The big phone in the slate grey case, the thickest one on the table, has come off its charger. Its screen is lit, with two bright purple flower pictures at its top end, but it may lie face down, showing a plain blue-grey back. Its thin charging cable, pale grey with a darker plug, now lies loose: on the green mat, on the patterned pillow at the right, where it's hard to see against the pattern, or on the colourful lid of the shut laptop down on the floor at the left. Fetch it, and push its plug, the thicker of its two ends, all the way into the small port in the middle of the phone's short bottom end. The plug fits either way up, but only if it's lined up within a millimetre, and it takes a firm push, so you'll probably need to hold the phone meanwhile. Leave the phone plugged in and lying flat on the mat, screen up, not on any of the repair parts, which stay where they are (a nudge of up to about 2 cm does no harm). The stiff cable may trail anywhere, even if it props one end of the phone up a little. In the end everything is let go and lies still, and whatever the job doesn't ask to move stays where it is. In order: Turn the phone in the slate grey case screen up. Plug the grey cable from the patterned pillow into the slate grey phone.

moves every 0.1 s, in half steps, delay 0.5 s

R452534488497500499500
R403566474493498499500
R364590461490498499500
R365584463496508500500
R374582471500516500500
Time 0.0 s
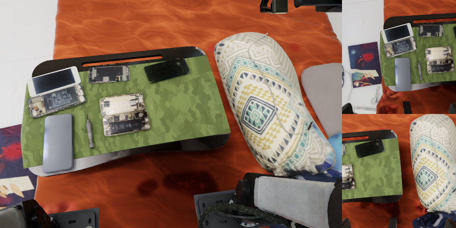C564 R553568330494588548599501511094 L425569310493589545599500515093

R377584477502520499500
R375584480503522501500
R369586483501522502500
R367592482498522501500
R364592482499520503500
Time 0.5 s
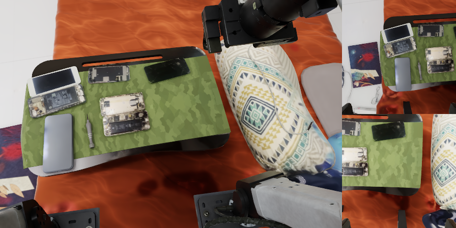C564 R526586321491592537597500523094 L425569310493589545599500515093

R363592480499518503500
R361594476499516503500
R358592476497514504500
R350584478498512505500
R347578480499512507500
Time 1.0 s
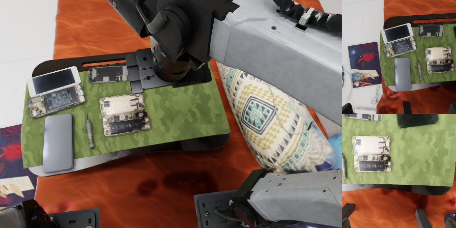C564 R497606313494594532597499523094 L425569310493589545599500515093

R347580475498510505500
R351586470496508505500
R354588467494506501500
R366594464491506500500
R377598463490506499500
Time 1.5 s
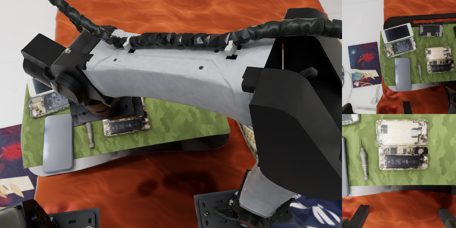C564 R469628306497596527598498521094 L425569310493589545599500515093

R424610469492506498500
R460620477494504494500
R494586485496504493500
R497544495
R492506498
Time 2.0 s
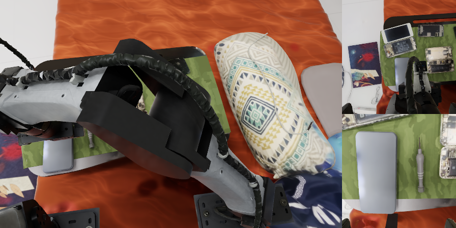C564 R440645301493597524598502520094 L425569310493589545599500515093

R492494498
R495494498
R498494497
R501496497
R504500495
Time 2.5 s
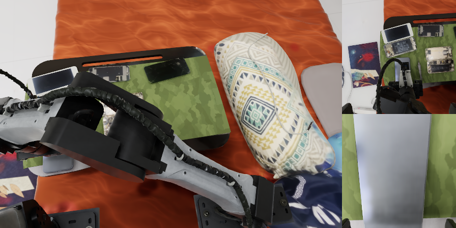C564 R433663298496598521598500519094 L425569310493589545599500515093

R507504496
R506504499
R504504500
R504504500
R503504501
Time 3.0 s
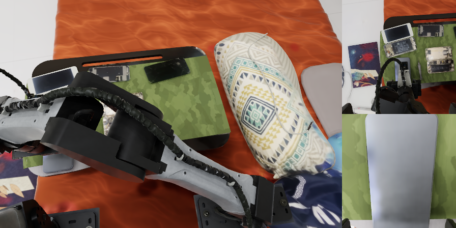C564 R431662298494598521598502518094 L425569310493589545599500515093

R501504502
R501504502
R501522502
R501534502
R500542500
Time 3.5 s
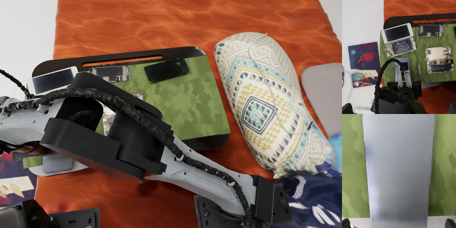C564 R432662297495598521598501518094 L425569310493589545599500515093

R498536501
R498530501
R498526501
R501526502
R504522500
R504524500
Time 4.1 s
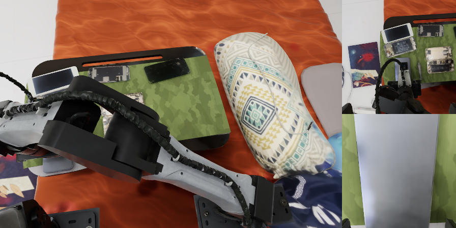C564 R432666297496598521598500518094 L425569310493589545599500515093

R506524499
R508528498
R509524500
R509518500
R508514498
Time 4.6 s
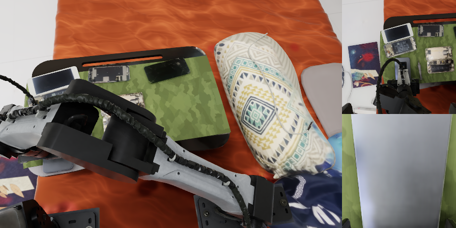C564 R431669297495598521598501518094 L425569310493589545599500515093

R508512498
R509512500
R509510500
R506506499501500497460
R503502501500500500460
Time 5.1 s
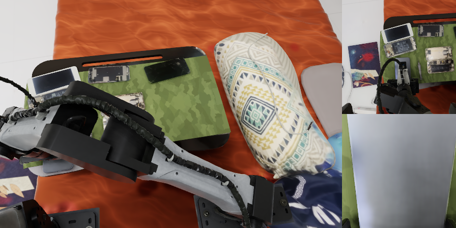C564 R431672297495598521598501518094 L425569310493589545599500515093

R502502499499500498460
R502502499500500500460
R502502499499500498460
hold
hold
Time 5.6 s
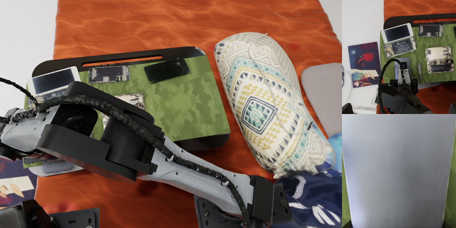C564 R432673297496598521598500518080 L425569310493589545599500515093

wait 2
R500474500
R500446500
R501420502498498501490
R499394503
R502378512499492514490
R499364523498486526490
R499366539497476545490
R494378560495470557490
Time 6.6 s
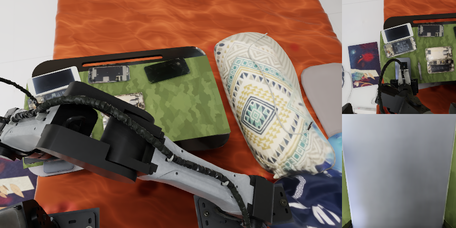C564 R433672297497598521598499518080 L425569310493589545599500515093

R495396574495462569490
R490406577497456577490
R480408571505448584490 L494534517490486478500
R469400568514444588490 L489566534480474456500
R460392568527442590490 L485596547471462436500
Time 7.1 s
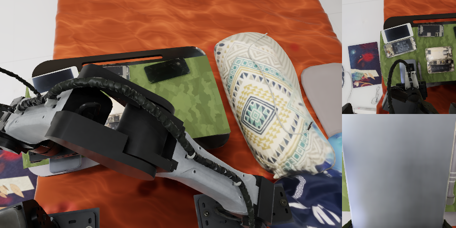C564 R442661298492599515597504526080 L425569310493589545599500515093

R456386570535440593490 L490606551468456426500
R459382571544442592490 L503598546469454423500
R464378570552442590490 L511590544471454422500
R468376570560444588490 L519586542468454422500
R468370570566444587490 L525584541468452422500
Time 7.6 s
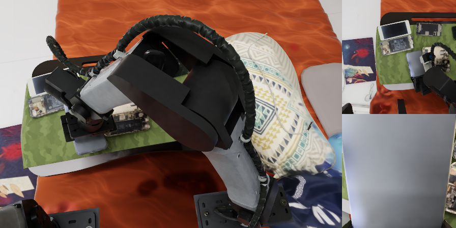C564 R454659309462592503584533542080 L422577315503593537596487525093

R470368569572446584490 L532578542466452423500
R474372565576446579490 L536574540465452424500
R484384557577448574490 L544574538457454423500
R493398550578450567490 L550574536455454422500
R501406543580454561490 L559572536449456425500
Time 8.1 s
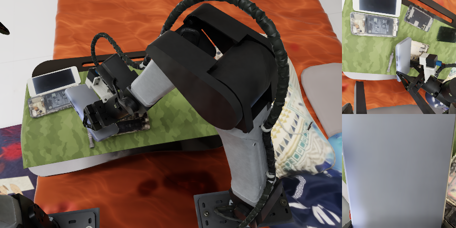C564 R459657317435576501559550563080 L421597323533592522575460552093

R504406541583456559490 L567566534448456426500
R506404540585456558490 L575560532445460430500
R510404538587458557490 L584554531446462432500
R513404536588458556490 L592534527453468439500
R512398539592460554490 L597516522458472448500
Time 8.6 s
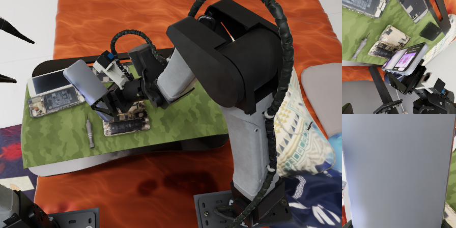C564 R461649329414550504528540587080 L426617331566574514537452580093

R505402529577466544490 L603488512470480462500
R497410515560474533490 L607470507477484474500
R492422502544478526490 L577466503483488482500
R493434499532484521490 L542458509491490489500
R494440501528486517490 L511462512497490490500
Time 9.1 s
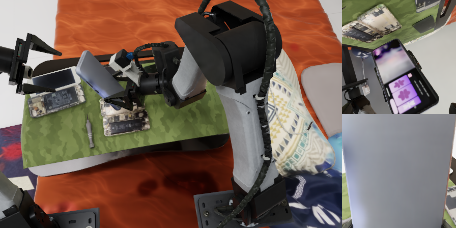C564 R466645337404526502504509600080 L440632337587548512503472596093

R495444503525488516490 L502474503492490490500
R495450503521490513490 L502476499492492490500
R496458505517494511490 L503476496492494490500
R497468504513496507490 L502478495493494492500
R498476505506500503490 L503480494493496495500
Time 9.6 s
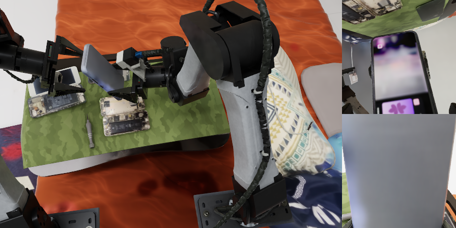C564 R467641339402518499498493600080 L454632338590542510499478598093

R499482507 L503486494494498497500
R499488507 L502494495
R500496504 L502500495
R502504503 L501504497
R502504503 L500504500
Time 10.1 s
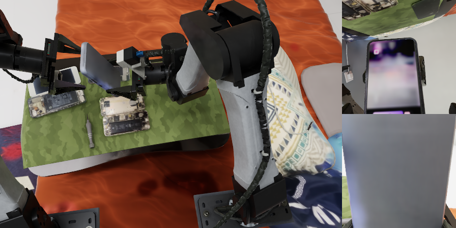C564 R466636338401512494492485599080 L454630339591540513495479598093

R502504503 L500504500
R502504503 L500504500
R502504503 L500504500
R501504502 L500504500
R501504502 L500504500
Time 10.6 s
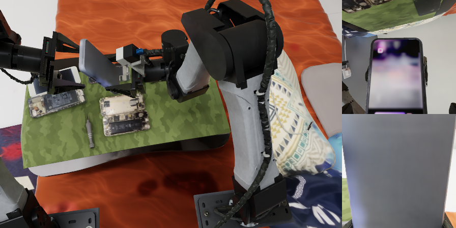C564 R466634339401511494492482598080 L454628338591538513494482598093

L500504500
L500504500
L500504500
L500504500
L500504500
L517494497
L529486495499500498500
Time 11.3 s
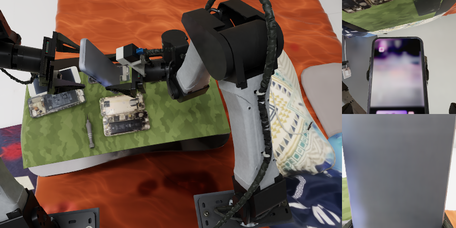C564 R466634339401512495493483598080 L454628338591538513494482598093

L537480496
L531474503
L530472509504498500500
L525474509504496500500
L524478507
L524478507
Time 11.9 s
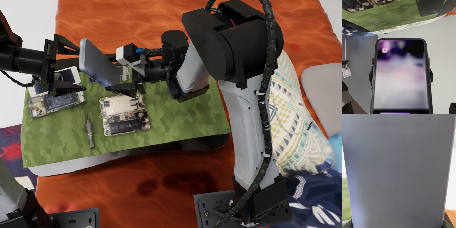C564 R466634339401512495493483598080 L456629337592538512493484599093

L524480510505498497500
L523480508505498497500
L523480508505498497500
L518480508506498499500
L514480508506498499500
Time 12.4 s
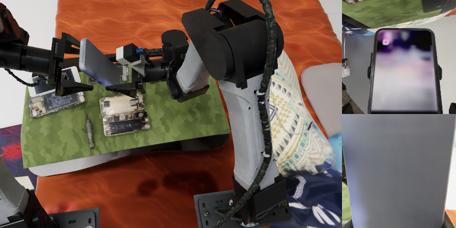C564 R466634339401512495493483598080 L461626336591539512493485599093

L509482509506498499500
L508486507
L508486507
L508484507505500497500
L507486505
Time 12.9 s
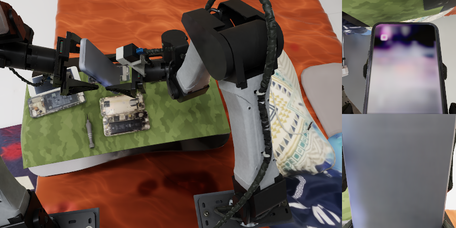C564 R466634339401512495493483598080 L463625336591539513493485599093

L505490504503500498460
L501496502502500499460
L501498502502500499460
L501498502502500499460
L501498502502500499460
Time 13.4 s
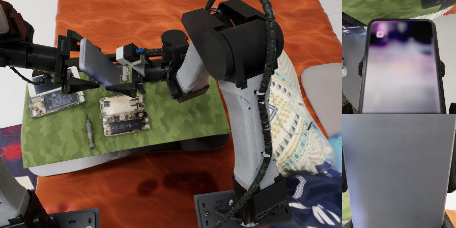C564 R466634339401512495493483598080 L464624337591539514492484598093

hold
hold
hold
hold
R499500498501500502514
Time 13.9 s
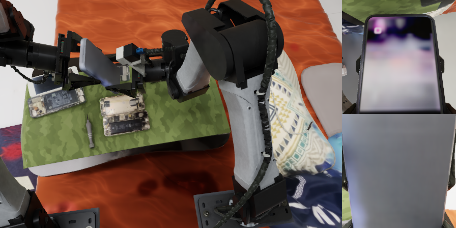C564 R466634339401512495493483598080 L464624337591538514492483598080

R499500498500500500514
R499500498500500500513
R501506497
R501508497
R501510497
R531506499
R560502501
R588500502 L504498500518512504490
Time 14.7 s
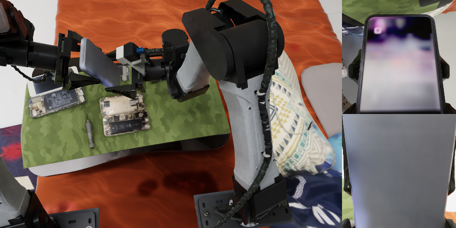C564 R466633339401511495493482598093 L464624338591539514492482598080

R597496501 L510500501538524511490
R618512490489520492500 L515500506554534516490
R639528478474542487500 L515502510563540520490
R658540472465560483500 L510508510570542523490
R661542486464572481500 L508514510571542525490
R662542495465576478500 L505518509571544525490
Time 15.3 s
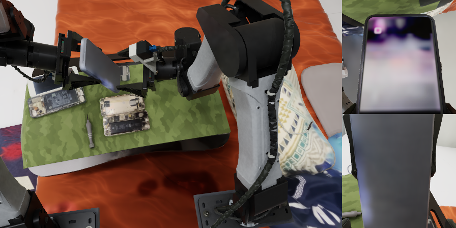C564 R475632341401511498496482598093 L465624337591538514494479598080

R665546496464576476500 L506516510572544527490
R667552492460578477500 L506514515574546526490
R669558487456576479500 L506516515574546526490
R668564478451576481500 L505514518575548525490
R668566473447576486500 L503514519575548525490
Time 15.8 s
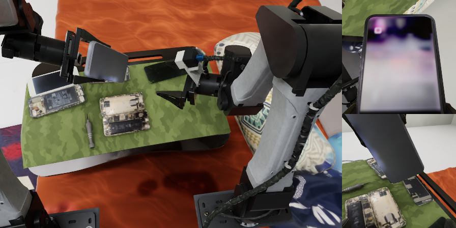C564 R505634338406520528528497596093 L469622338590542508518445582080

R665566468446576489500 L503514519577548524490
R662568463445574492500 L504514520577550524490
R665566463443574493500 L504512523580550524490
R671560470446576493500 L504508528582552523490
R673556470445578496500 L502508529582552523490
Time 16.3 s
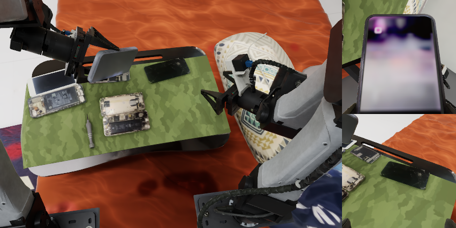C564 R541639340436539566574508567093 L472623338587549504542422546080

R674558468444580499500 L501504531581552522490
R674564463444582501500 L501502531581554522490
R673572457441584505500 L502500533581554522490
R663574451442580507500 L502500533580554520490
R655572450445578508500 L502500533580554520490
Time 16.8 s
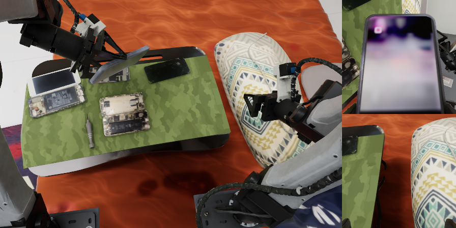C564 R577647337477562575597514519093 L475625338583555499555417500080

R621576451452566508485 L501498534580554520490
R592580451458556507485 L502496536580554520490
R548584455468538509467 L502492537579554518490
R524584461474526507475 L503490539579556518490
R510582469483516507462 L502490540579556518490
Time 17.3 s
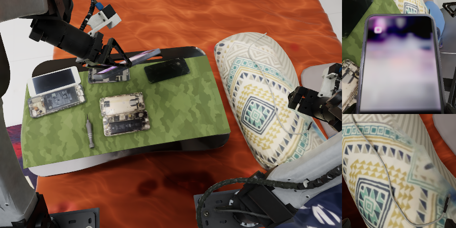C564 R617653335517581556592507462093 L478627339578563497553432449080

R506578478489510504474 L502492540577556519490
R507556487492506502487 L502492540576554517490
R510534492495504498500 L503490542576554517490
R510520494 L499488539561540514490
R509516495 L495486537545524512490
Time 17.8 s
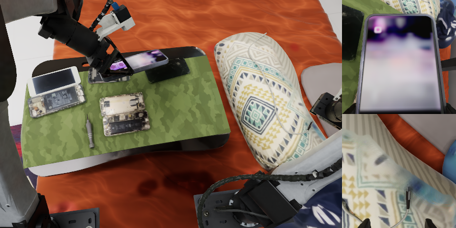C564 R628665331525589537581502441042 L480628341573568497534460415080

R505518493 L492486534533512509490
R504520491494504501500 L491488533524506507490
R502520492495502503500 L491488530522504506490
R500516491 L492490527520504507490
R499508494 L493490524516502505490
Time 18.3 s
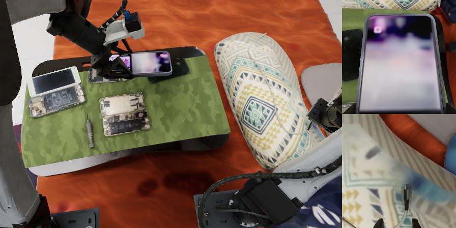C564 R629669330526590536580501440029 L482629342569572498510488401080

R498504497 L495490519512500505490
R496502497 L496492514506500503490
R496502497 L498496508
R496502497
R497502499 L501504497
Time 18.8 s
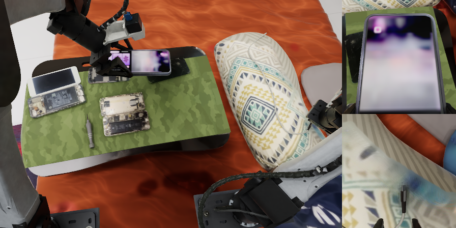C564 R630671329526590534579500439029 L482628344568574501507495400080

L500506496
L500506496
L500506496
L500506496
L500504496
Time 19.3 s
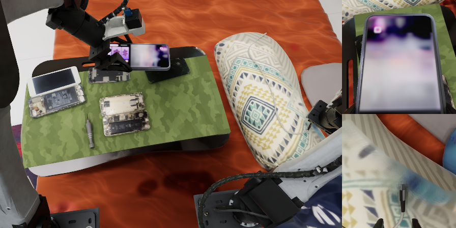C564 R630671329526591534579500439029 L481626347566575505507501400080

L500504496
L500504496
L501504497
L501504497
L501504497
R504518503503500498500 L501504497
R510536506504498495500 L501504497
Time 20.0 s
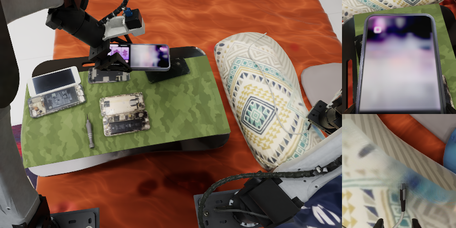C564 R630672329525591533579501439029 L481626346566575505507500400080

R510532506 L501504497
R517528509506498494495 L501504497
R522516515510496492495 L501504497
R526516518510496492500
R517512511508496493500 L501504497
R512510509506496494500
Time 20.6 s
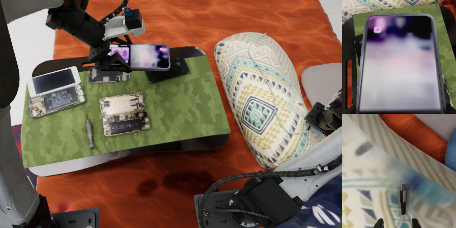C564 R629677328524591532579501438029 L481626346566575505507500400080

R510508510506496494500
R510512510506496494500
R509512509504496495500
R508512507504498495500
R506512506
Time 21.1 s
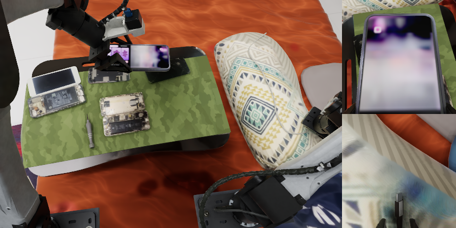C564 R631681329526590534579501439024 L481627346566575504507500400080

R502512503
R497510502
R494508501
R493508499
R493506499
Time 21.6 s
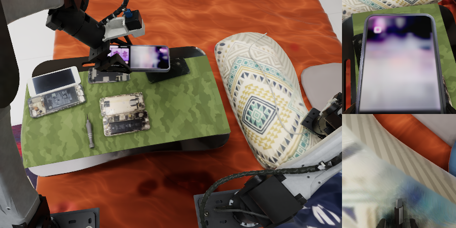C564 R633684330528589537580500440024 L481627346566575504507500400080

R493506499501498502476
R493506499501498502476
R494506497498498501492
R494502497498498501495
R494502497498498501495
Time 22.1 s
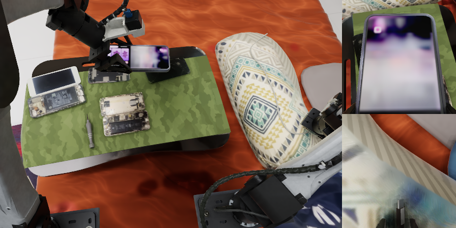C564 R634684330528588537580500439024 L481627346566575504507500400080

R494502497499500503495
R494502497
R494502497
R494502497
R494502497
